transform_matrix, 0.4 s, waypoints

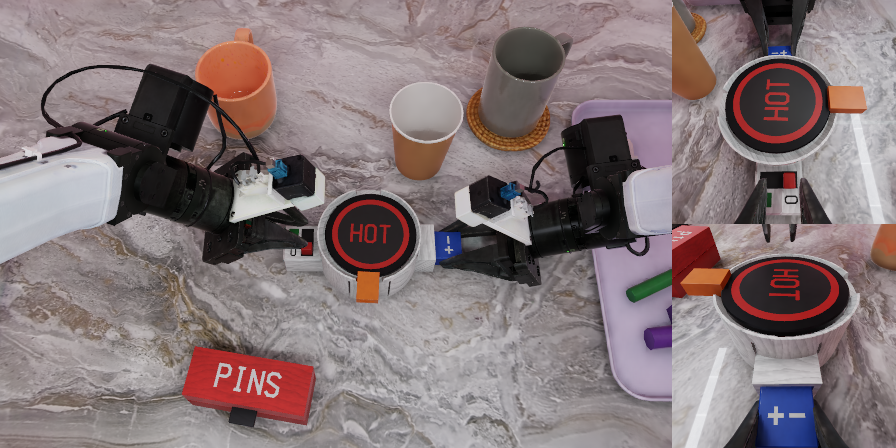R 315 -112 21, 1 89 -46, 100 0 1, 34. L 310 65 78, 2 -74 -67, -100 2 -5, 23. Camera -5 1 723, 45 2 -89, 1 -100 -2
right matrix: -0.007 1.000 0.008 0.315 0.460 -0.004 0.888 -0.112 0.888 0.010 -0.460 0.021; gripper: 0.034
left matrix: -0.051 -0.998 0.022 0.310 -0.670 0.018 -0.742 0.065 0.741 -0.053 -0.670 0.078; gripper: 0.023

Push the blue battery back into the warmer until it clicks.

right matrix: -0.013 1.000 0.013 0.315 0.454 -0.005 0.891 -0.112 0.891 0.018 -0.454 0.021; gripper: 0.023
left matrix: -0.010 -1.000 0.002 0.306 -0.681 0.005 -0.733 0.062 0.733 -0.009 -0.681 0.053
